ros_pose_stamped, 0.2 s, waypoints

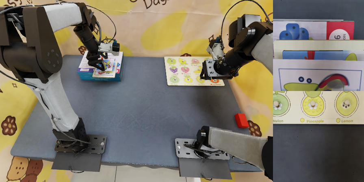R 252 -267 158, 33 2 -94, 6 -100 0, 46. L 363 191 110, 1 -26 -97, -100 0 -1, 81. Camera -88 3 558, 54 4 -84, 5 -100 -1
right_pose: {position: {x: 0.2516, y: -0.2672, z: 0.1580}, orientation: {x: -0.985, y: -0.028, z: -0.169, w: 0.003}}
right_gripper: {position: 0.0463}
left_pose: {position: {x: 0.3627, y: 0.1914, z: 0.1100}, orientation: {x: 0.702, y: -0.701, z: 0.095, w: 0.089}}
left_gripper: {position: 0.0810}

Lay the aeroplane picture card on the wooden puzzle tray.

right_pose: {position: {x: 0.2516, y: -0.2671, z: 0.1580}, orientation: {x: -0.985, y: -0.029, z: -0.169, w: 0.004}}
right_gripper: {position: 0.0464}
left_pose: {position: {x: 0.3546, y: 0.1933, z: 0.0978}, orientation: {x: 0.703, y: -0.700, z: 0.083, w: 0.097}}
left_gripper: {position: 0.0774}
